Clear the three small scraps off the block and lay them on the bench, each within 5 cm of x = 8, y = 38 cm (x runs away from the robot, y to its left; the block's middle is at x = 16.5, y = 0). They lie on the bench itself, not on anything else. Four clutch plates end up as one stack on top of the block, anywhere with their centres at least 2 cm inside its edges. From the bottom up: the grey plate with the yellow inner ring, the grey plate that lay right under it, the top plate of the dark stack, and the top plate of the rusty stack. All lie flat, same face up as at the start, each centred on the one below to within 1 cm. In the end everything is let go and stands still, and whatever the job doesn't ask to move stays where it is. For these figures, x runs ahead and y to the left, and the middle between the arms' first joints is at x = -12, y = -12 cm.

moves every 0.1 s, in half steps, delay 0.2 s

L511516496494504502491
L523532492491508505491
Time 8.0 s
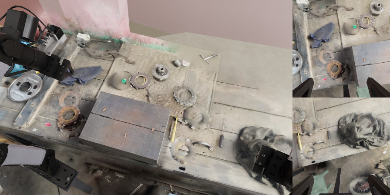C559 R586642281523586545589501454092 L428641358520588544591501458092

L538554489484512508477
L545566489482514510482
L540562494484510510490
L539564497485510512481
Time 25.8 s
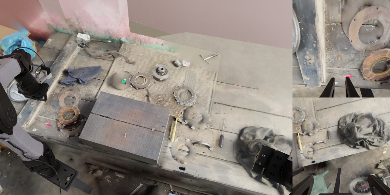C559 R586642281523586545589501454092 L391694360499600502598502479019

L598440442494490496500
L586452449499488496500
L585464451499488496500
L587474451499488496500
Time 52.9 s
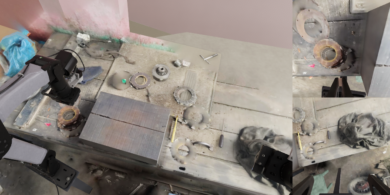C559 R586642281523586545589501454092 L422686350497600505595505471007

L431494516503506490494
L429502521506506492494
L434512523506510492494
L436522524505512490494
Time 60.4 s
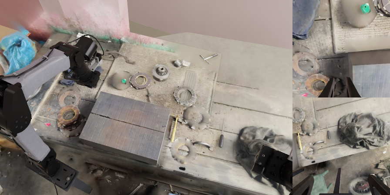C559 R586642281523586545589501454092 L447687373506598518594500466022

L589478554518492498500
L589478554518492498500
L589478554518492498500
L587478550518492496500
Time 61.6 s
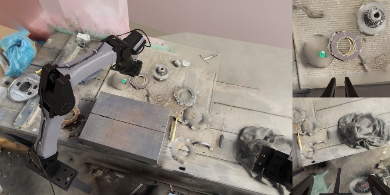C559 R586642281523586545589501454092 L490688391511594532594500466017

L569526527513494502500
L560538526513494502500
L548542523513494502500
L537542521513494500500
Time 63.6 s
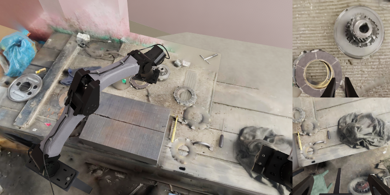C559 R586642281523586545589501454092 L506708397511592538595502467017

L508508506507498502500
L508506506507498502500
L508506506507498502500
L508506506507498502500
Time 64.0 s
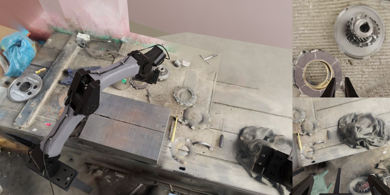C559 R586642281523586545589501454092 L506708397511592538595502467017

L508506506507498502500
L508506506505498502500
L506506506505498502500
L506506506
L506498506506498500500
L507496508506498500500
L507496508506498500500
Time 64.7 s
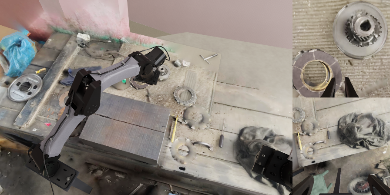C559 R586642281523586545589501454092 L506709396510592538594503467017

L506496506506498500500
L506496506
L506496506
L506496504
L506496504
L506498504
L503498503
L503498503
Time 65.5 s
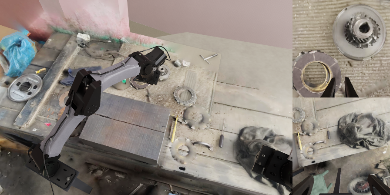C559 R586642281523586545589501454092 L507709397510592539594503467017

L503498503
L501504502500498500526
L497510499499500503526
L497514497499500503514
L497520497497500503500
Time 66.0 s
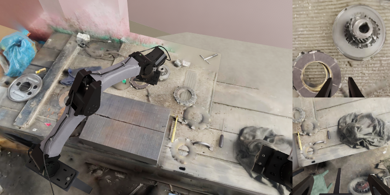C559 R586642281523586545589501454092 L507709397510591539594503467042

L497524497
L499518498
L499520498497500503500
L500522500
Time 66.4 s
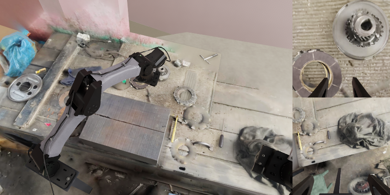C559 R586642281523586545589501454092 L506711396509592538594504467042

L500522500
L500520500497500503500
L500518500
L500520500
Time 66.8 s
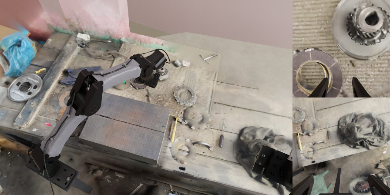C559 R586642281523586545589501454092 L505713396508593537594505467042

L499526498497500503500
L497530499
L500500500500500500500
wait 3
L500502500500500500460
L500502500500500500460
L501502497497500499480
L501502497497500499484
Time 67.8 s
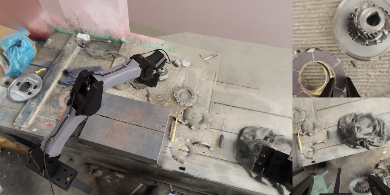C559 R586642281523586545589501454092 L505713396507592538594506468017

L501502497497500499484
L501502497497500499484
hold
L501502497
L503502497
L503502497
L503502497
L503502497
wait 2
L502480499
L500458500
L501418496504502499490
L497382492508502499490
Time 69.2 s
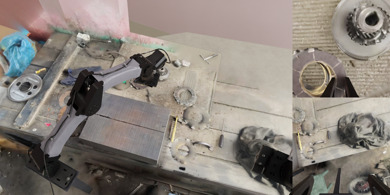C559 R586642281523586545589501454092 L506713396508593536594504467018

L497364467508506499490
L500346445508512499490
L497368450508510499490
L501376442508510497490
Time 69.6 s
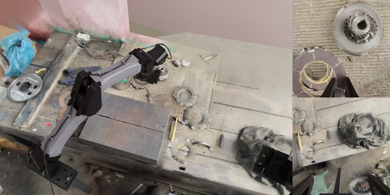C559 R586642281523586545589501454092 L506704393508594534594505466018

L497392437508510497490
L495404430506510498490
L494416415506512498490
L498424410505510496490
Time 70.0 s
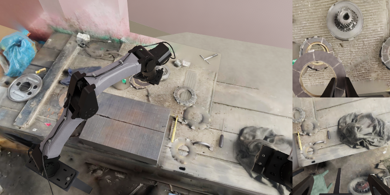C559 R586642281523586545589501454092 L508693383509594534592505460018

L497432414507510495490
L503438418510508492490
L504442420511508490490
L507444428513506489490
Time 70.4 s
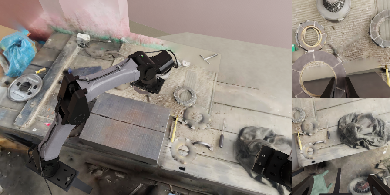C559 R586642281523586545589501454092 L507690367508595530588507454018

L509444429514506487490
L510446431514506487490
L506448432514506487490
L506452432516506486490
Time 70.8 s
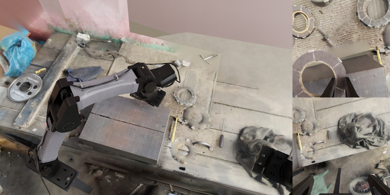C559 R586642281523586545589501454092 L508689352510595528585506448018

L504454433516506484490
L503456435517504483490
L507460440517504483490
L507464449517502481490
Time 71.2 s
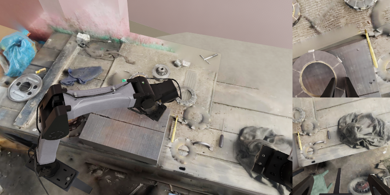C559 R586642281523586545589501454092 L509689338513595527582505443018

L506468458517502481490
L502466476516498484490
L505468490516498484490
L506472498516496486490
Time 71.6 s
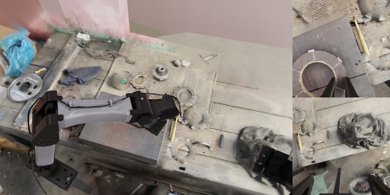C559 R586642281523586545589501454092 L509691327516595528579504439018

L502476499515498488490
L500474500513498489490
L501474502513498489490
L500470506513498489490
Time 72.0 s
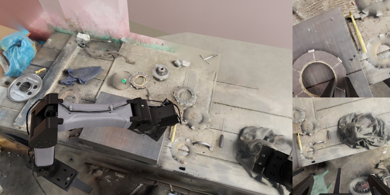C559 R586642281523586545589501454092 L510694324517594528579504439018

L499472509512498492490
L500474513513498493490
L498480513511498496490
L498482513511498496490
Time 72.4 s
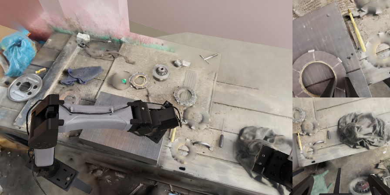C559 R586642281523586545589501454092 L510694323517594528579504439018

L498482513511498496490
L498482513511498496490
L498482513511498496490
L498482513511498496490
L500482511509498495490
L498484507507498495490
L499484504505500496490
L499484503
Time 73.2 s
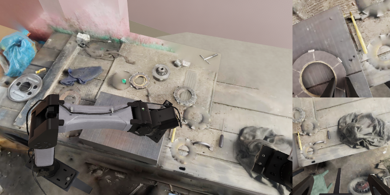C559 R586642281523586545589501454092 L510694324517593531580506440018

L500484500
L500484500
L500484500
L498484501
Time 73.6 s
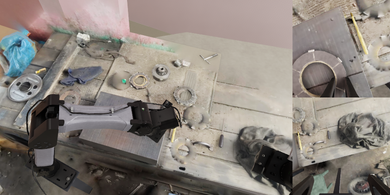C559 R586642281523586545589501454092 L510694325517593532580506440018

L498484501
L498484501
L498484501
L498484501
L500484500
L501484502
L501484502
L501484502
L500484500
L500484500
L500484500
L500488500
L500490500
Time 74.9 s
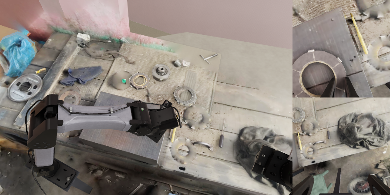C559 R586642281523586545589501454092 L510694325517593533580506440018

L500490500
L500496500
L500500500498500501490
hold
L500500500
L500504500
L500510500499500503490
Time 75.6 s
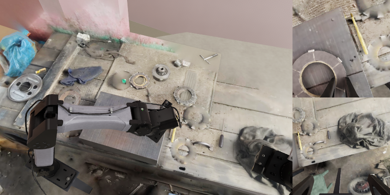C559 R586642281523586545589501454092 L510694325517593533580506440017

L499514498498500505490
L499520498498500505490
L499524498498500507490
L497528499496500508490
L497534499497500510490
L497538499497500510490
L497542499496500512490
L497542499496500512490
L500500500500500500490
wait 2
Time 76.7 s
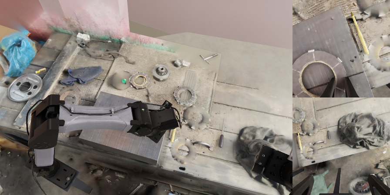C559 R586642281523586545589501454092 L510695325517593533580507440017

hold
L500502500500500500528
L500502500500500500528
L500502500500500500522
L499504498
L499504498
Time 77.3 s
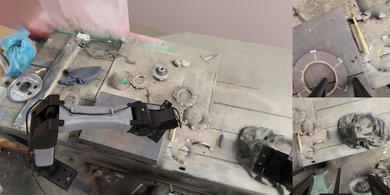C559 R586642281523586545589501454092 L510695325517593533580507441044

L499504498
L499482496
L499460496
L492438530496502501500
L486420562
L475436585494506502500
L465458593491510505500
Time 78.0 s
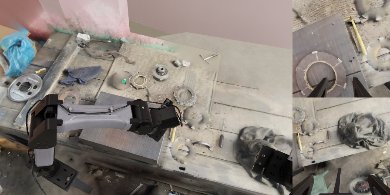C559 R586642281523586545589501454092 L511689328519592534580506440044

L465476582490514508500
L482482545491516505500
L488486544491518503492
L488494551489518504492
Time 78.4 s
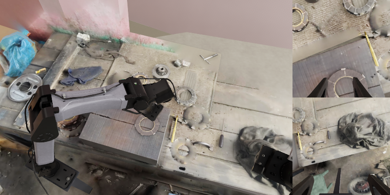C559 R586642281523586545589501454092 L505684344517593534581507441044

L483496574486518503495
L486506558489514504500
L487518553487516507493
L491522552486518507493
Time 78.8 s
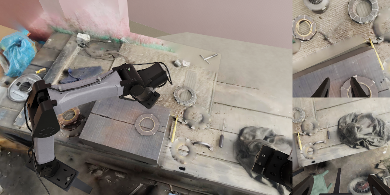C559 R586642281523586545589501454092 L503680355519592533579506439036

L491518567485518505500
L489516555487514505500
L483518555485514505493
L487520553485516505493
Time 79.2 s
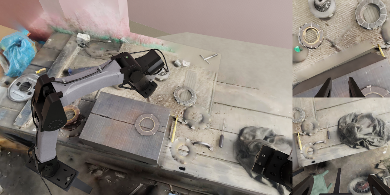C559 R586642281523586545589501454092 L500681366518593531576506436030

L490522567484518503500
L484524550484514503500
L481532549484514503492
L485534548484516503492
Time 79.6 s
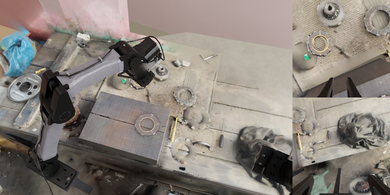C559 R586642281523586545589501454092 L498681378518594529574506433023

L489536565485518501500
L487536549485514501500
L484550544485514501494
L484558539485516501494
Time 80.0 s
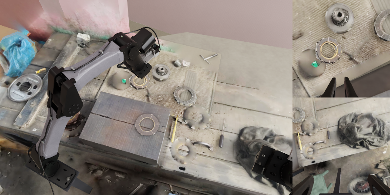C559 R586642281523586545589501454092 L496683389519594528571506430016

L489564555487518498500
L491554541489514498500
L490568531487514498500
L496574518487514498500
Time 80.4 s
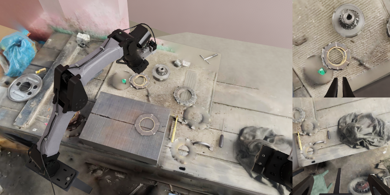C559 R586642281523586545589501454092 L493689397519595526569506428010

L502582518486514496500
L503576516486512496500
L502572512487508498500
L505564507489508498500
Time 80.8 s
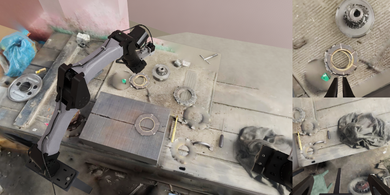C559 R586642281523586545589501454092 L491696400518596522566505425010

L508556506490506495500
L508554506492506494500
L507556502490506497500
L504556499489506498500
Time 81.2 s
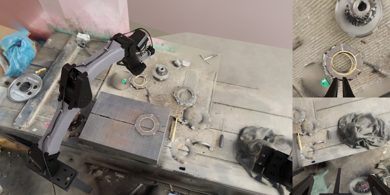C559 R586642281523586545589501454092 L491700401518596522565505424010

L504554499489504498500
L503556497487504498500
L501558497487504498500
L501562496487504498500
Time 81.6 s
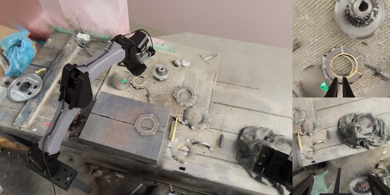C559 R586642281523586545589501454092 L492702401518596521564505424010

L501552496489504498500
L501544497489504498500
L501538497490504497500
L503536497490504497500
